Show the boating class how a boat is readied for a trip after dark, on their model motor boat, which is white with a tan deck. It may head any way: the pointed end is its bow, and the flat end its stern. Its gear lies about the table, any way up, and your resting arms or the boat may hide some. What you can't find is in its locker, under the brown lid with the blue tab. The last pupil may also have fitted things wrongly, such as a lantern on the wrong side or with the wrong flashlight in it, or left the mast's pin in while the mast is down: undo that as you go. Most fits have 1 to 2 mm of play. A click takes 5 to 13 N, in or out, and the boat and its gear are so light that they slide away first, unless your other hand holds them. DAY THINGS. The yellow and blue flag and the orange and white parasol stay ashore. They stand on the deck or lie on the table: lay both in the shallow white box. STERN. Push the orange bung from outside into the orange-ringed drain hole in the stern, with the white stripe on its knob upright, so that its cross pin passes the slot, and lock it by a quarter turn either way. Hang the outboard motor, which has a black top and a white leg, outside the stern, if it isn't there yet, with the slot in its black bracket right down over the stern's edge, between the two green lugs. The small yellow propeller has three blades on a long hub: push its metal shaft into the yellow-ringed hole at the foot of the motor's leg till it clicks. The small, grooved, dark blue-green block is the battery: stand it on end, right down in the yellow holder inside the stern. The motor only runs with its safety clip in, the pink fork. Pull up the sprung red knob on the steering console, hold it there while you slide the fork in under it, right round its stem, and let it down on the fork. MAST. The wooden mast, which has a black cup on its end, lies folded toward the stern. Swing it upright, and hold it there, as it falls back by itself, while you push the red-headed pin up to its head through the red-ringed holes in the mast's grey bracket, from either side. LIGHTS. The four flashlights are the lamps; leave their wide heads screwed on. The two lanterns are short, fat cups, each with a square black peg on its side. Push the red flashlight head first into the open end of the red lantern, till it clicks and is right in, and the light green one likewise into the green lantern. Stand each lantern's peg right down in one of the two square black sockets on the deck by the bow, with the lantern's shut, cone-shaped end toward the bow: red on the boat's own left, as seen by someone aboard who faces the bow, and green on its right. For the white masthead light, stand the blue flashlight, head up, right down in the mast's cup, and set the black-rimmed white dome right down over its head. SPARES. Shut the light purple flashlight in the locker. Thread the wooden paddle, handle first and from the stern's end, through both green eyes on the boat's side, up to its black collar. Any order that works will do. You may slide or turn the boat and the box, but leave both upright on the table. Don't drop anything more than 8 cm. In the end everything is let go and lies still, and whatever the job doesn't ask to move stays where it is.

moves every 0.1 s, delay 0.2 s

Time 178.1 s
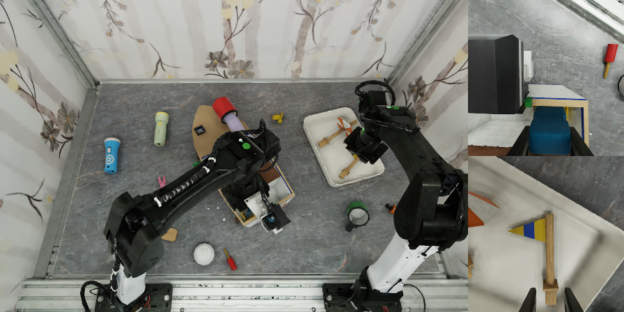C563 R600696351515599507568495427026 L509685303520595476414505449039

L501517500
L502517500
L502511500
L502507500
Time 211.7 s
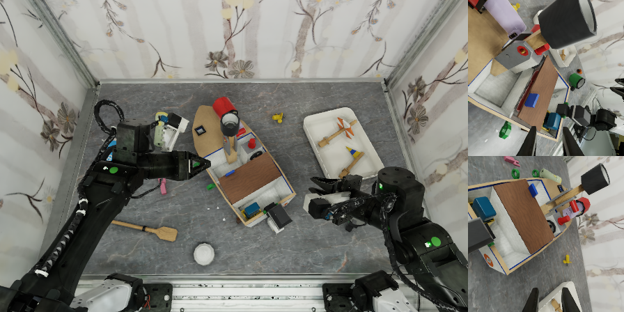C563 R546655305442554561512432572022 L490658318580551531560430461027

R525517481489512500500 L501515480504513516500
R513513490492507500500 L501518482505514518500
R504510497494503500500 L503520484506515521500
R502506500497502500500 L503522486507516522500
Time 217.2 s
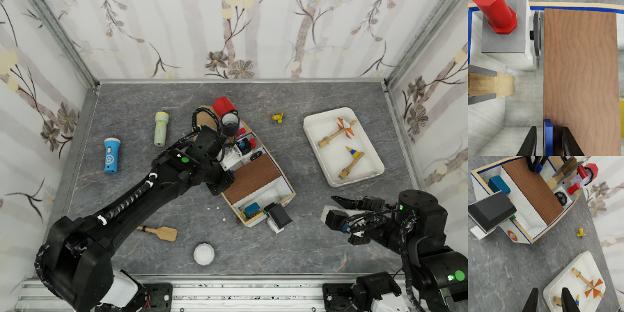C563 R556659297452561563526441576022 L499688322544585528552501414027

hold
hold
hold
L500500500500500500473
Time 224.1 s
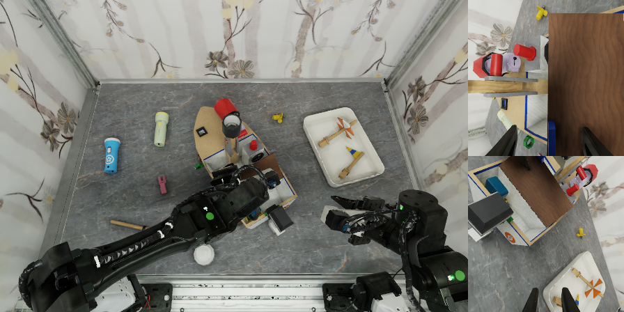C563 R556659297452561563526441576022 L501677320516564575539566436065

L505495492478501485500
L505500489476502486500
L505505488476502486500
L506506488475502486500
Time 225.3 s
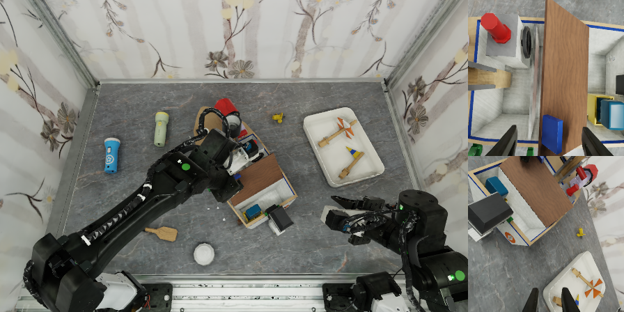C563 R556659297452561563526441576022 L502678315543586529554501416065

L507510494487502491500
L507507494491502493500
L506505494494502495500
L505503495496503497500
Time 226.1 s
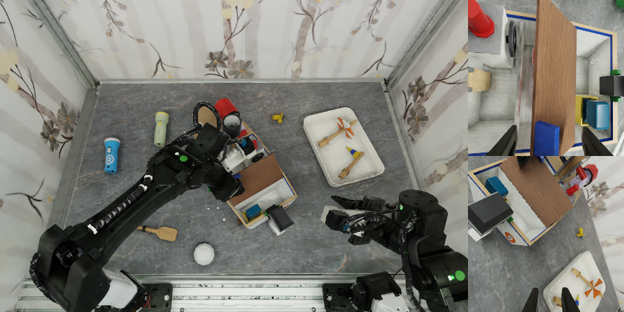C563 R556659297452561563526441576022 L504679313552584516553483417065

L502503498
L501502499
hold
hold
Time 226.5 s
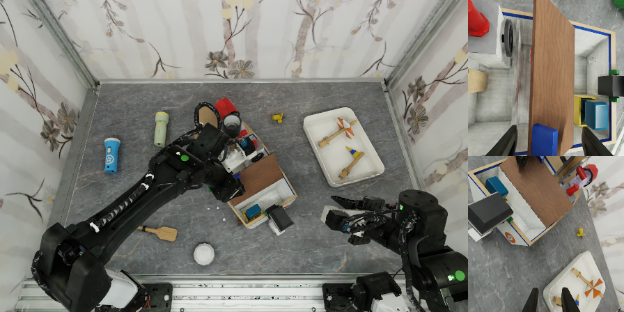C563 R556659297452561563526441576022 L504680312553584514552482417065

L503502496
L505502493
L508492487
L512480482
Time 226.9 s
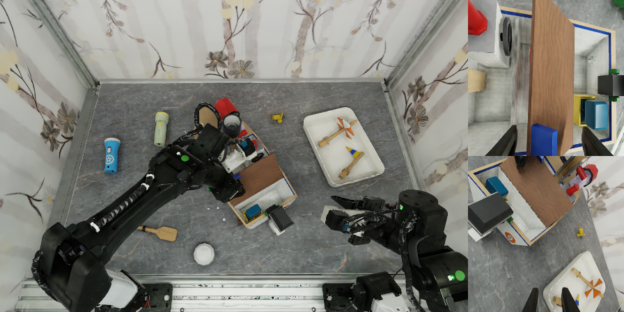C563 R556659297452561563526441576022 L504681312552584514552481417065

L513472480
L512466480503498499500
L512466478502498499500
L512469478502497499500
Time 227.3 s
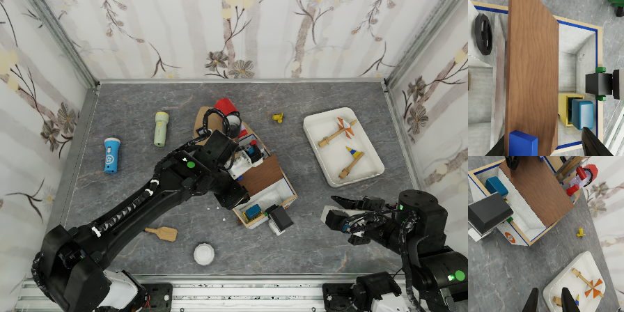C563 R556659297452561563526441576022 L508679306552585512551480416065

L511474480502497499500
L510479481503496499500
L505482489503496499500
L505485490503496498500
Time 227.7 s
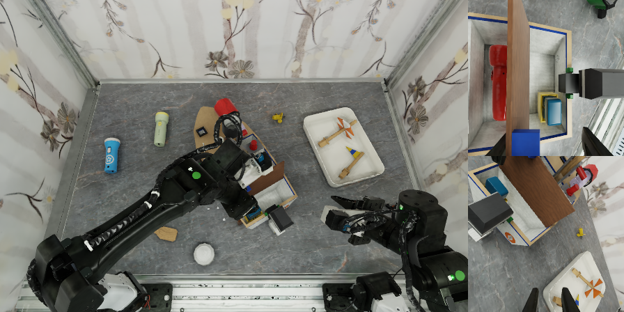C563 R556659297452561563526441576022 L512675299552585510550480416065

L504487491503497498500
L505489489503497498500
L504490491504498498500
L504491493503498498500
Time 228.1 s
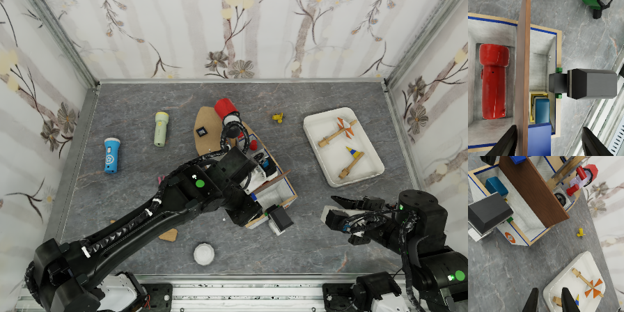C563 R556659297452561563526441576022 L514674295551585511551480416065

L503493495503497498500
L503494495503498498500
L504495494503498498500
L504495495503498498500
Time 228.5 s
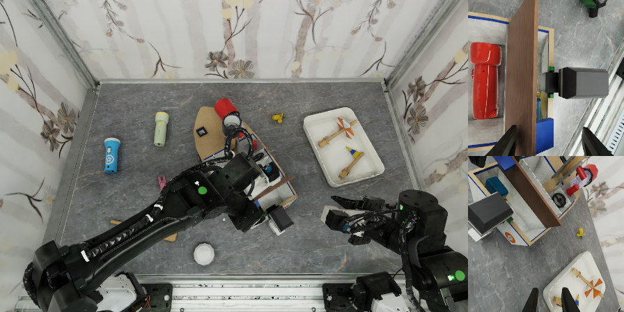C563 R556659297452561563526441576022 L516674292551585511551480416065

L502494497504498498500
L501493499504498498500
L500492500503498498500
L500492500503498499500
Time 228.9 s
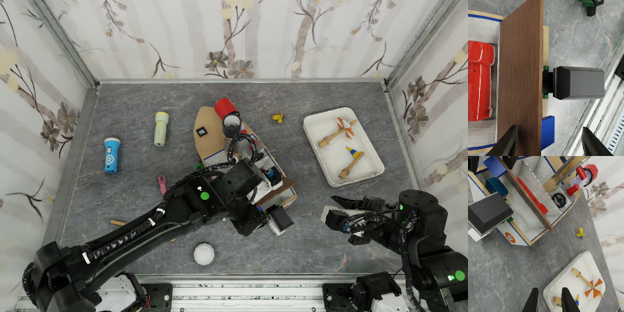C563 R556659297452561563526441576022 L517675291552585511551480416065

L500492500503498499500
L500492500503498499500
L500492500502499498500
L500493501
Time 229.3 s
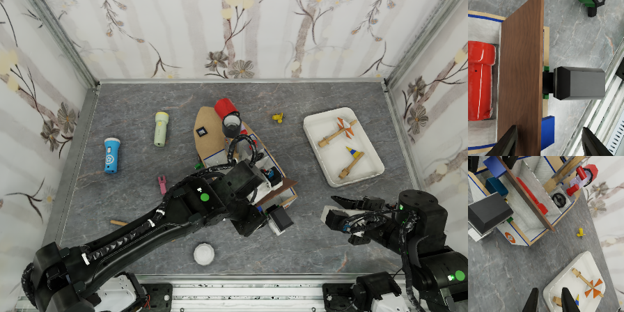C563 R556659297452561563526441576022 L517675291551585512551481416065

L500496502
L500499502
L500500502
L500500502
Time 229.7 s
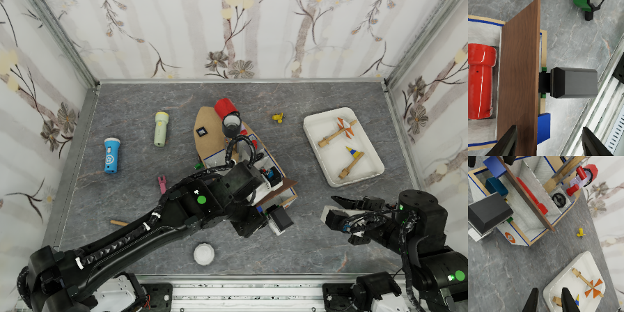C563 R556659297452561563526441576022 L517673290553584514551481416065

hold
R494494502497507502523 L494487503500499500500
R488488504494514504523 L489473504
R486485507492519505513 L483463510499496499505
R493488514491526506500 L478458518498494498505
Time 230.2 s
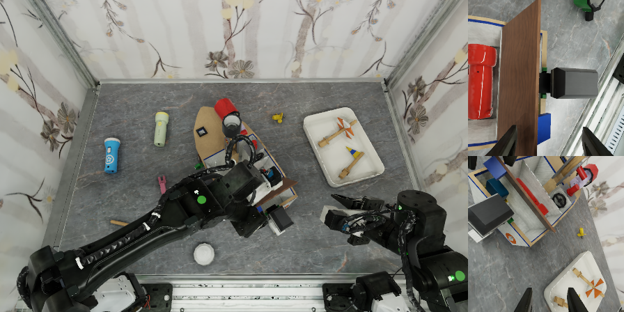C563 R554659296452561562526442577038 L517673290553584514552481417065

R501493518492528505500 L477467516497495498500
R502494517493527505500 L476476516494496499500
R500492515495526505500 L476480516493496499500
R498491514495524505500 L476479521492495498500
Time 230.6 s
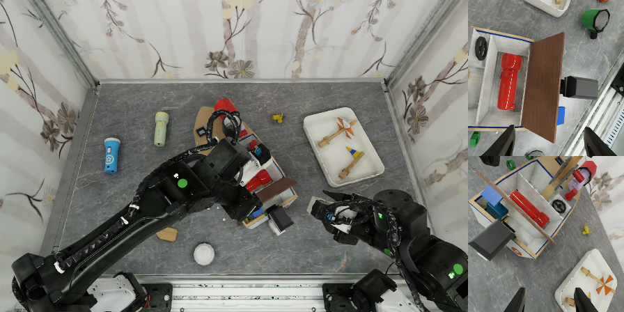C563 R548655297458566562539451578045 L512661298554582520559480422069

R501494511497520504500 L485488513493498498500
R502496511496520503500 L486492513492498498500
R500497509495520503500 L485493515490497498500
R496494510495520504500 L482486524490495496500
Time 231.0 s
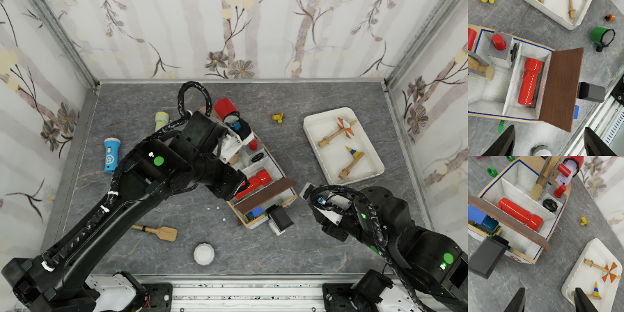C563 R545653300465568565553458573045 L505653306555580523565476428069

R499497509496516503500 L487489519493496497500
R500498508496517503500 L487492516492496497500
R499499507496518503500 L487492517491495496500
R495495507496519504500 L484488525490493495500
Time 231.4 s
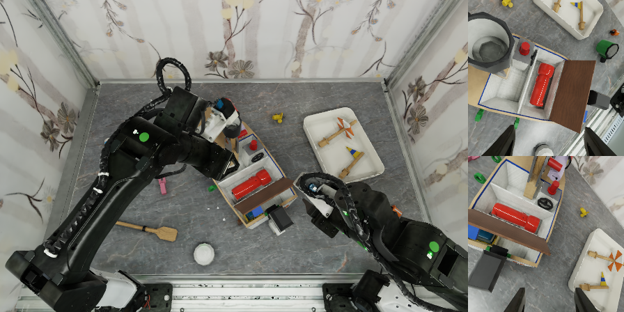C563 R542652303472571564564464568045 L499648315555580525571471436069

R498497507497516503500 L487493519491495496500
R499498508497517503500 L488495518490494495500
R499498507496518503500 L488496519488492494500
R495498507496519503500 L486493525488490493500
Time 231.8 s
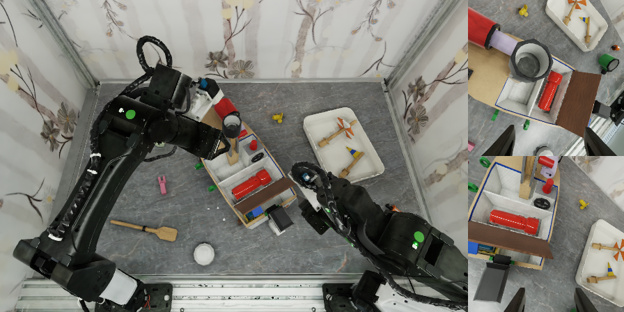C563 R539651304478574563574470561045 L495643324556579527575466444069

R494499508495521503500 L483495531488487492500
R494501508494523503500 L484498530486486492500
R497501507495520503500 L489501523487488492500
R496502507494522503500 L491504526486487491500
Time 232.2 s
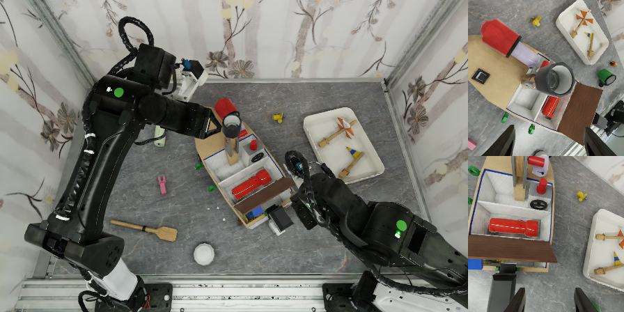C563 R536650306485578561583477550045 L490639335556577530580459456069

R495503506493524504500 L491508528485484490500
R496502506495519502500 L494507522488488491500
R496506505495520502500 L495513523487486491500
R497506505494522502500 L496515526487484490500
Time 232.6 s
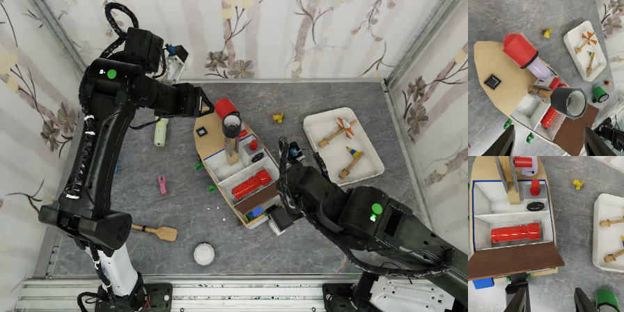C563 R532650309491582557592485535045 L486638345557576532582450472069

R492506508493526503500 L498520534487481489500
R491509509491527503500 L499526539487479488500
R493513507491528503500 L504532537487478488500
R493514505490528503500 L508538535488478487500
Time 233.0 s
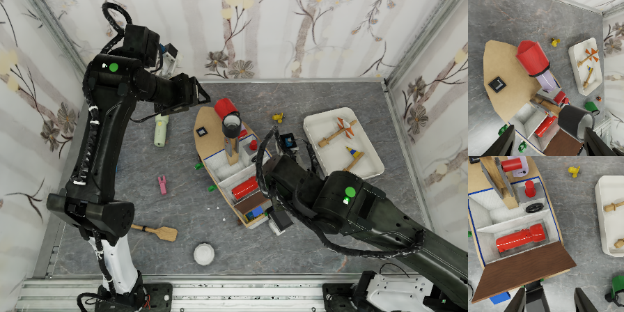C563 R528651312497586551598493517045 L485642354556575534582443492069

R498512501492520501500 L508529527491484490500
R498512501492519501500 L510528525493485491500
R499513500492519501500 L512526526496484492500
R498511502493517501500 L510530522495486493500
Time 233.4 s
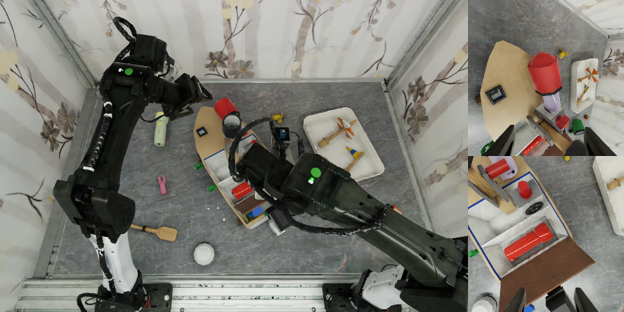C563 R523654315503590543600499496045 L487651362556575536575436516069

R497516504492519500500 L514531519496488494500
R496517504491520500500 L519527521499490495500
R497515504492518500500 L518525518499492496500
R496518503491519500500 L512518514499495497500
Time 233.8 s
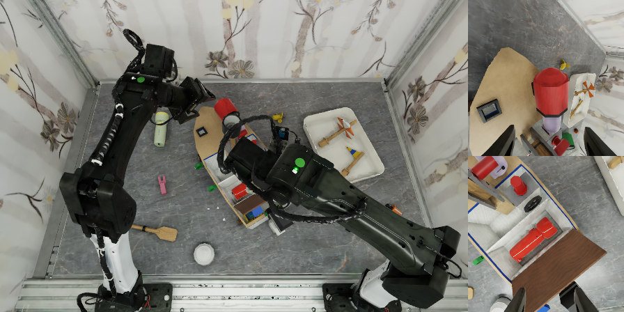C563 R520656316505593536598503479045 L490660368555574539568433530069

R496520502490522501500 L505512511499497498500
R492522504489524502500 L502512508
R491526505488525502500 L502513505
R490528505488526502500 L501514504
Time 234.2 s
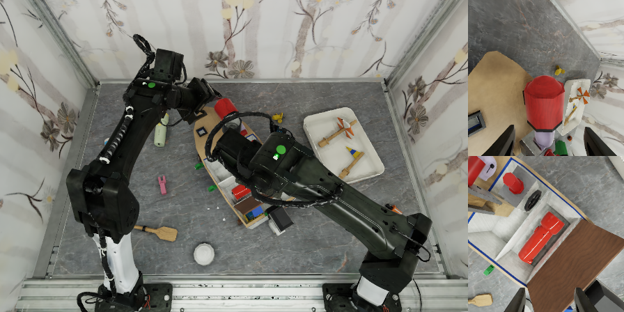C563 R517660318505596528592506461045 L494662371556572542565431532069

R489528505488526503500 L500514503
R488529505488526504500 L500513502
R488530505488526504500 L501507501
R490532503487525502500
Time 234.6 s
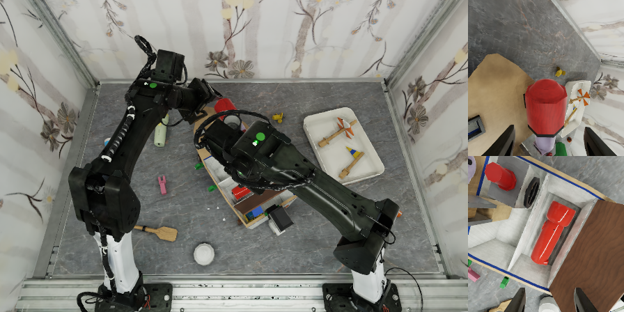C563 R511667321502599517580508440045 L494664372555572542564431533069

R493532501488522501500
R497528499489518499500
R502525498491513498500
R504522499494510497500
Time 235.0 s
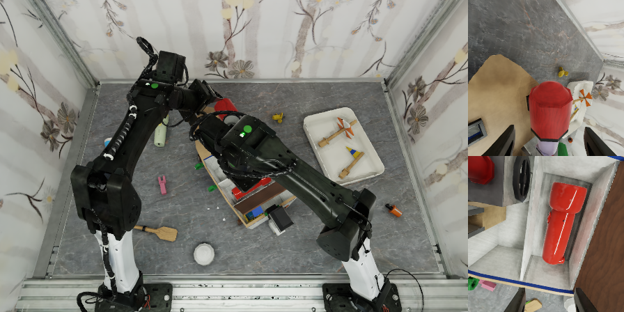C563 R507675323498600506564506423045 L494666372555573541565432534069

R505521499495507496500
R506523499495505495500
R507523500496504495500
R508525500496504494500
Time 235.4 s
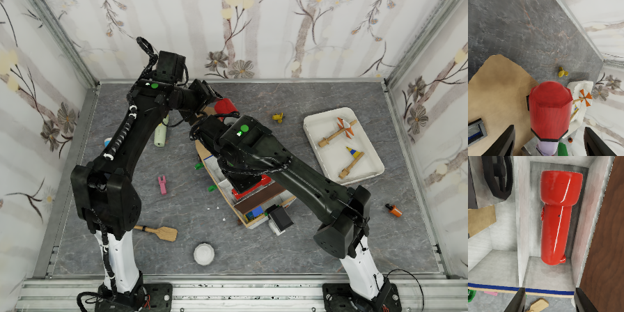C563 R506678322496600501556503417045 L494666372555573541565432534069

R508525500496504494500
R508521500496504494500
R508518500497503494500
R509517500497502494500
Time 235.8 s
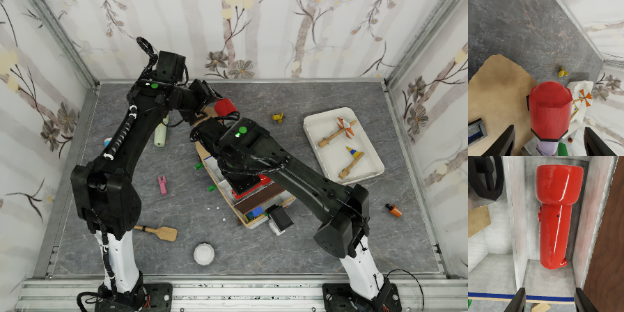C563 R506681322495600500554502416045 L494666372555573541565432534069

R510516500497501494500
R510516499497501493500
R510515499497501493500
R509513499498501494500
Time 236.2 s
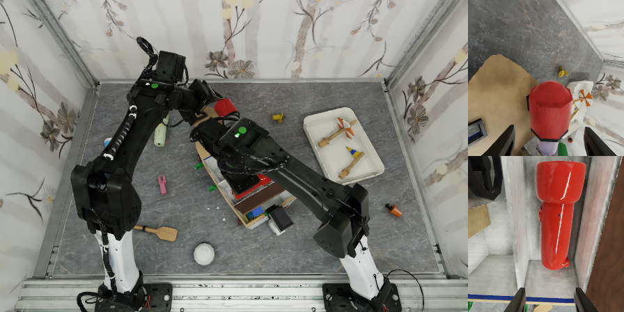C563 R505682323495600499553502415045 L494666372555573541565432534069

R508509499498500495500
R506503500500500497500
R504500501
R503499500
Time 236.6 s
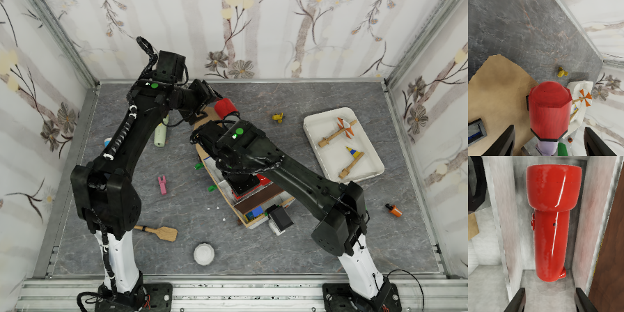C563 R507686322499600497552498415045 L494666372555573541565432534069

R502499499
R501498499
R501497499
R500497499
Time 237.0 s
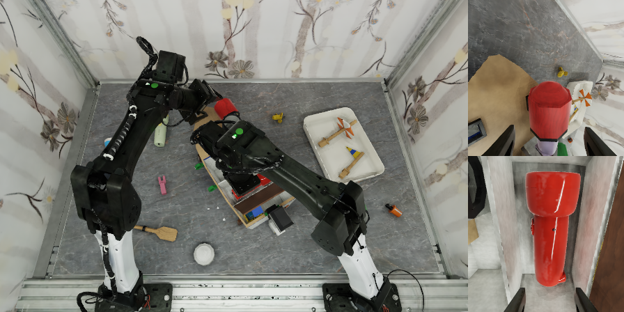C563 R508686323500600497552498415045 L494666372555572541564432534069

R500498499
R500497500
R500497500
R500497500
R499497500
R500508500500501500500
R500517500
R500522501
R496518505502502503500
R495507505503502503500
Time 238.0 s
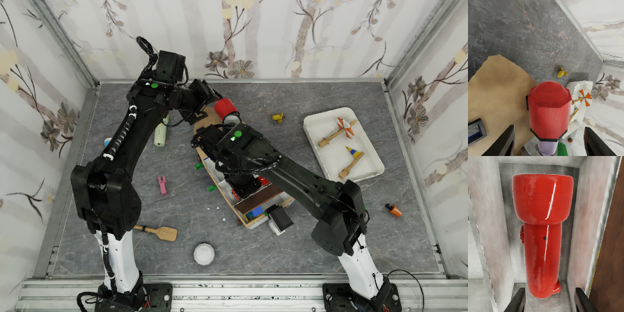C563 R509691321503600495552494415045 L494666372555572541564432534069

R496504503503501503500
R496503502502501503500
R496505502502501503500
R497505501
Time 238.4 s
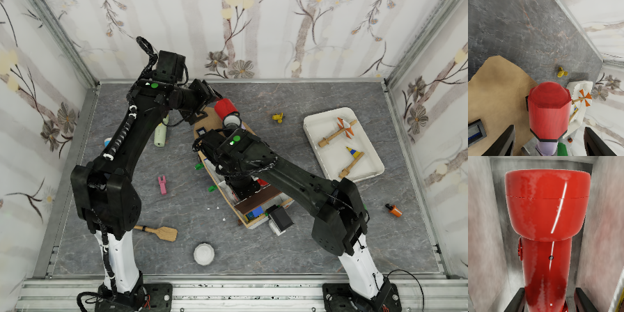C563 R509696322503600496551495414045 L494666372555572541564432534069

R498505501
R498505500
R499504500
R499503499
